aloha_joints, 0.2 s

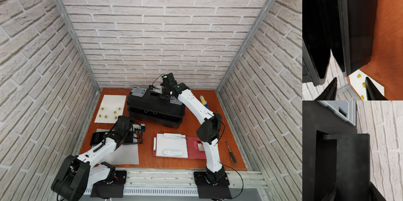R joints 32 125 129 -49 4 -56, 505 -7 237, 63 31 -71, 77 -18 61, 43. L joints -23 66 27 8 -8 86, 328 190 132, 83 -21 -52, -50 13 -86, 43. Camera -118 60 895, 63 0 -78, 1 -100 1
[-0.401, 1.156, 0.469, 0.142, -0.138, 1.499, 0.46, 0.559, 2.187, 2.248, -0.848, 0.074, -0.982, 0.46]

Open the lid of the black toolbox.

[-0.401, 1.156, 0.469, 0.142, -0.138, 1.499, 0.47, 0.559, 2.177, 2.234, -0.849, 0.067, -0.971, 0.00]
